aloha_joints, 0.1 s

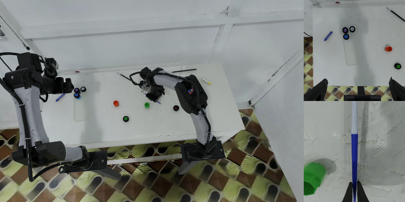R joints 34 123 91 -58 1 -15, 334 -82 23, 0 0 -100, 75 -66 0, 6. L joints 11 78 98 -84 8 11, 279 346 306, 45 -4 -89, -2 -100 3, 92. Camera -180 -37 959, 48 -2 -88, -8 -100 -2
[0.198, 1.368, 1.712, -1.471, 0.131, 0.189, 1.00, 0.595, 2.155, 1.590, -1.010, 0.010, -0.253, 0.06]

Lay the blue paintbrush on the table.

[0.198, 1.368, 1.712, -1.471, 0.131, 0.189, 1.00, 0.594, 2.177, 1.598, -1.016, 0.010, -0.254, 0.00]
